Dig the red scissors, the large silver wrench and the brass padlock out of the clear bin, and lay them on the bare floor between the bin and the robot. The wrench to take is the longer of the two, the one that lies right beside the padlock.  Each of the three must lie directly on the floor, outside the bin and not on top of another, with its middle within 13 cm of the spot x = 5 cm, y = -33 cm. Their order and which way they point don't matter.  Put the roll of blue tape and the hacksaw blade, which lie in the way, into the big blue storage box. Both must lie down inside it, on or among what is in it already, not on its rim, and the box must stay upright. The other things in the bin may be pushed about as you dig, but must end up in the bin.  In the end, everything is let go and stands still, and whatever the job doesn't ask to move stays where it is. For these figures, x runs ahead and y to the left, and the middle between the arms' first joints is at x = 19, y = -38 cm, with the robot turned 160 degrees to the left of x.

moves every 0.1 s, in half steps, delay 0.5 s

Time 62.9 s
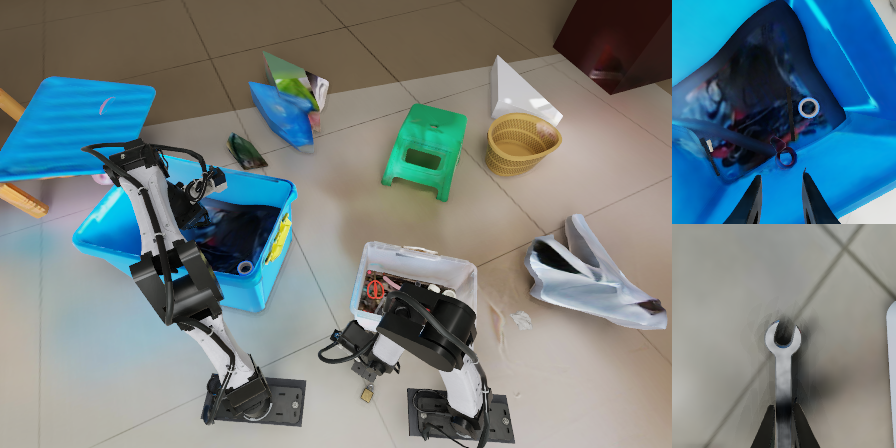C555 R521758306490597520547486587010 L420675365524593527570502429026

R489498504 L495512497496498497500
R489498504502500502518 L496512497495498497500
R489498504502500502518 L497512495495496497500
R489498504502500502514 L495512497496496497500
R489498504 L495512497496496497500
R489498504 L497512495495496497500
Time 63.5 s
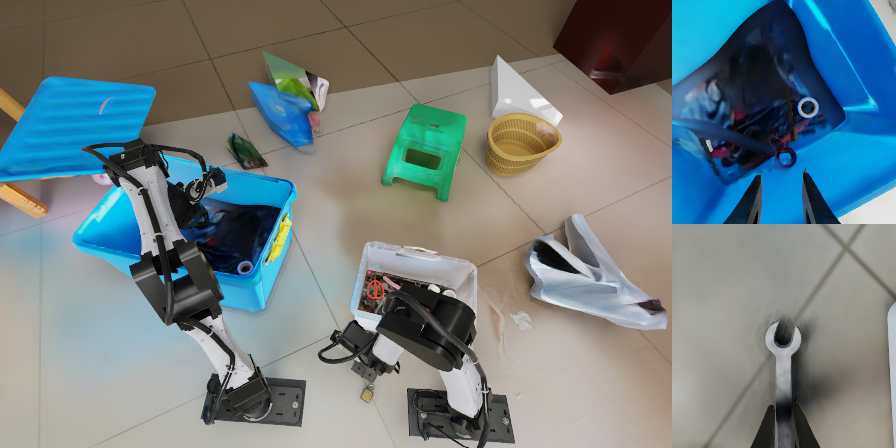C555 R521758306490597520547486587010 L420675365524593526570502428026

R491498504 L497512495495498497500
R486478509503502507500 L497512495495496497500
R479458514506502509500 L495512497495496497500
R481428514506502509500 L495512497495496497500
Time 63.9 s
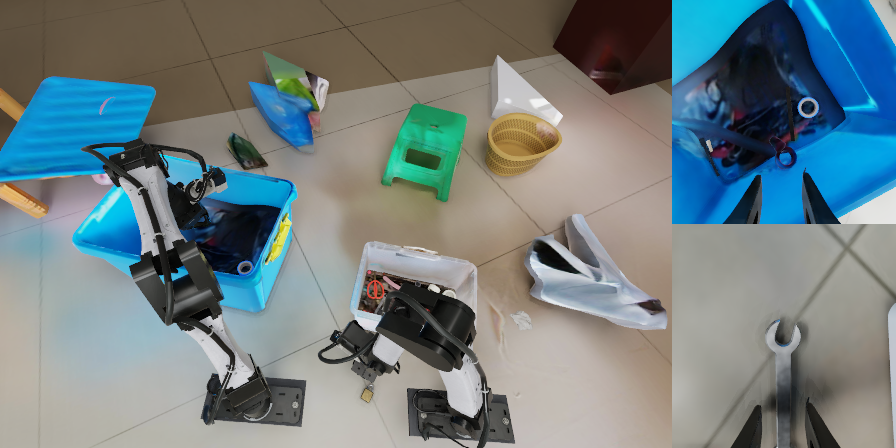C555 R521758306490597521546486587027 L420675365524593526570502428026

R481406514506502509500 L495512497496496497500
R486390509504500509500 L494512499
R488386508503500507500 L496512497495496497500
R491366506502502509500 L497512495495496497500
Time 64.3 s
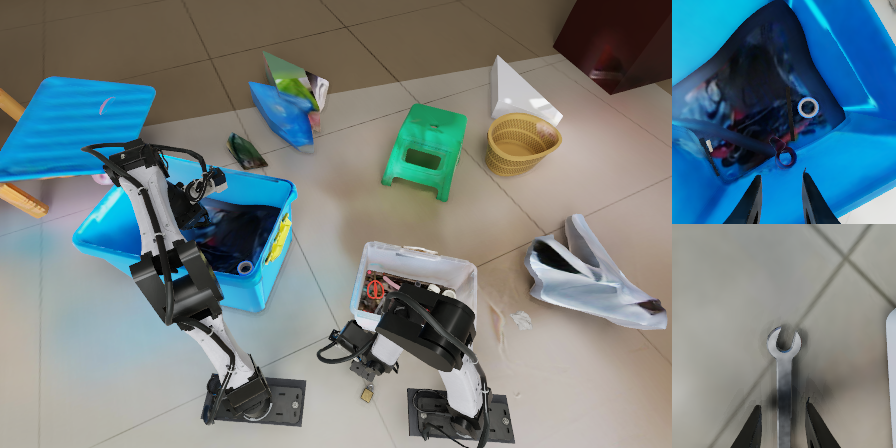C555 R520757307489597521546486588027 L420675365524593526570502428026

R491350506502502511500 L497512495495496497500
R491344533509500526510 L496512497495496497500
R494350560516498542510 L496512497495496497500
R513388598521496545514 L495512497495496497500
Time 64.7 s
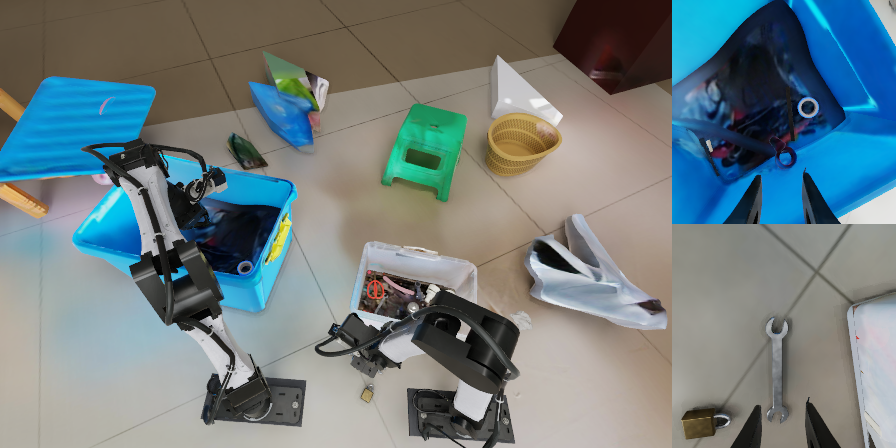C555 R520743306490597521546486588027 L420675365524593526570502428026

R527422620523490546510 L495512497496496497500
R534454633524484542512 L494512499
R535466631525478538508 L497512495495496497500
R532490625523476537513 L497512495495496497500
